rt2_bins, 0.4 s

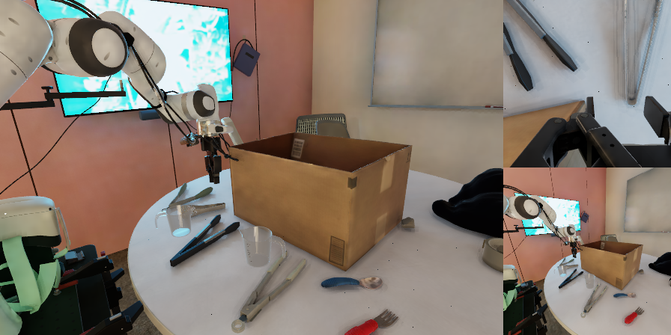R 612 324 127, -8 -20 -98, 13 97 -21, 54. Camera 233 -560 460, 50 81 -29, 84 -54 -5

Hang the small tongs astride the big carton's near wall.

0 135 132 117 133 133 126 99
